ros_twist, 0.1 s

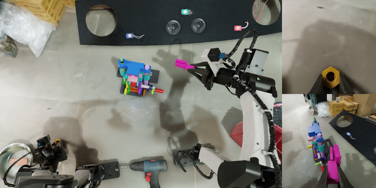R 328 -211 295, 57 74 -36, 79 -62 -1, 16. L 157 418 14, 75 8 -66, 13 -99 3, 27. Camera 87 17 829, 30 -5 -95, -15 -99 0

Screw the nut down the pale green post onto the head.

right_twist: {linear: {x: 0.000, y: 0.000, z: 0.000}, angular: {x: 0.00, y: 0.00, z: 0.00}}
right_gripper: {position: 0.000}
left_twist: {linear: {x: -0.002, y: -0.016, z: 0.052}, angular: {x: -0.06, y: 0.01, z: 0.00}}
left_gripper: {position: 0.000}
